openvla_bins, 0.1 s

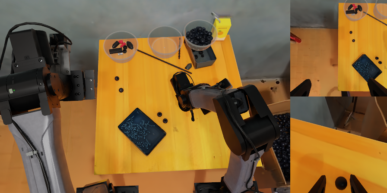R 280 -1 880, 77 -13 63, 42 84 -34, 40. L -187 -30 580, -2 -9 100, 100 -6 1, 92. Camera 834, -2 -40 -92

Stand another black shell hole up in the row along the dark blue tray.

128 128 129 127 129 128 111 128 128 128 128 128 128 255
